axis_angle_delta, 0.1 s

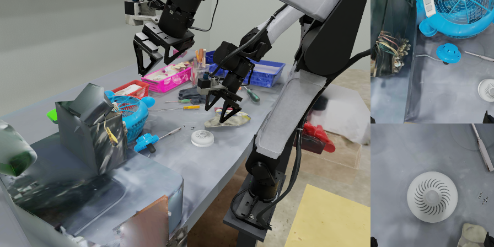R 226 66 101, 29 42 -86, 81 -58 -1, 91. L 272 308 326, 49 1 -87, 2 -100 0, 92. Camera -57 726 494, 44 -73 -52, -86 -52 0

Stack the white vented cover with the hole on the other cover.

right position: 0.2 0.1 0.2; rotation: 0.56 -0.83 0.00 0.4; gripper: 9.2
left position: 0.0 0.0 0.0
